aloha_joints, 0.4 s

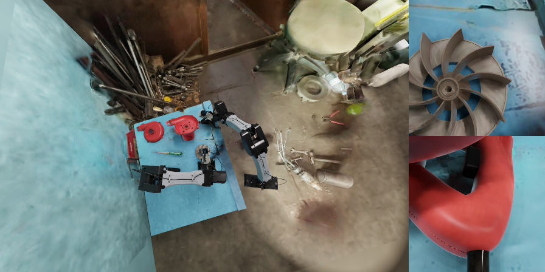R joints 34 139 96 -8 -52 -38, 379 98 34, -13 87 -48, 99 9 -11, 12. L joints -87 101 63 -57 -38 -97, 119 43 75, 61 10 -79, 15 -99 -1, 14. Camera 67 -5 885, 24 9 -97, 9 -99 -7
[-1.510, 1.761, 1.103, -0.996, -0.658, -1.693, 0.16, 0.600, 2.423, 1.668, -0.143, -0.909, -0.655, 0.13]

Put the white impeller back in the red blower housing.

[-1.502, 1.753, 1.060, -0.967, -0.675, -1.694, 0.15, 0.599, 2.421, 1.676, -0.154, -0.903, -0.653, 0.00]
